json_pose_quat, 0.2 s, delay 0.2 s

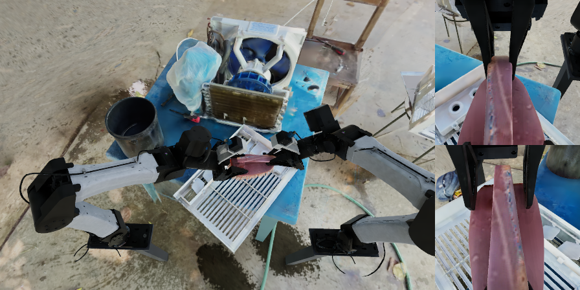R 206 -112 206, -11 85 -51, 99 12 -2, 21. L 187 -27 215, 13 -90 -42, -99 -14 -1, 52. Camera -133 31 872, 50 2 -86, 3 -100 -1
{"right": {"position": [0.206, -0.112, 0.206], "rotation": [0.377, -0.581, -0.645, -0.323], "gripper": 0.021}, "left": {"position": [0.187, -0.027, 0.215], "rotation": [0.349, 0.637, -0.553, 0.407], "gripper": 0.052}}

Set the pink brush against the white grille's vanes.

{"right": {"gripper": 0.000}, "left": {"position": [0.192, -0.032, 0.229], "rotation": [0.350, 0.637, -0.540, 0.424]}}
